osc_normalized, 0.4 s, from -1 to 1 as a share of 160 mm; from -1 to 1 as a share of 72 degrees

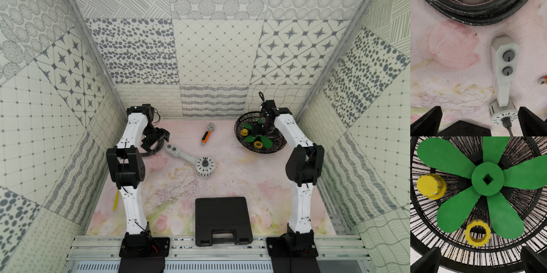R 507 -258 121, 29 -4 -96, -11 -99 1, 91. L 425 285 134, 2 -21 -98, 77 -63 15, 92. Camera -109 61 875, 63 -1 -78, 0 -100 1

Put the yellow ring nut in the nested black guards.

[0.049, -0.124, 0.255, 0.002, -0.025, -0.005, -1.00, 0.000, 0.000, 0.000, 0.000, 0.000, 0.000, -1.00]
